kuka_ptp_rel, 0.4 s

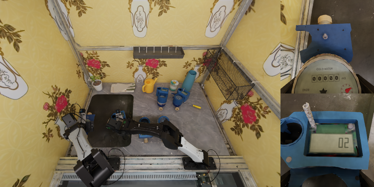R joints 73 141 122 -43 32 47, 257 217 77, 62 21 -75, 31 -95 -1, 86. L joints 43 58 39 -39 14 34, 216 451 127, 54 18 -82, 12 -98 -13, 78. Camera -138 65 883, 65 1 -76, 0 -100 -1

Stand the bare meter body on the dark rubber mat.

R: PTP_REL {A1 0.18, A2 0.69, A3 -1.49, A4 2.30, A5 0.32, A6 0.23}
R: GRIP(71.2)
L: PTP_REL {A1 0.15, A2 0.85, A3 -1.65, A4 1.90, A5 0.07, A6 0.04}
L: GRIP(57.8)
